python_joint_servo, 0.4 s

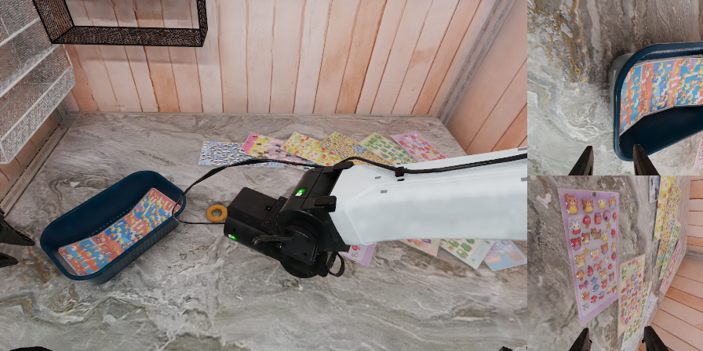R joints 60 100 65 -56 49 1, 259 -108 107, 65 -38 -66, 56 -34 75, 39. L joints 35 71 51 -62 24 -17, 215 373 118, 33 -25 -91, 71 -58 41, 30. Camera -48 25 534, 71 -5 -70, -3 -100 4
right.servo_j([1.051, 1.739, 1.136, -0.975, 0.860, 0.024])
right.gripper.move(0.039)
left.servo_j([0.609, 1.237, 0.892, -1.088, 0.413, -0.303])
left.gripper.move(0.030)

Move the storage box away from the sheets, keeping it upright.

right.servo_j([1.065, 1.706, 1.141, -1.051, 0.876, 0.042])
right.gripper.move(0.040)
left.servo_j([0.612, 1.231, 0.888, -1.113, 0.419, -0.277])
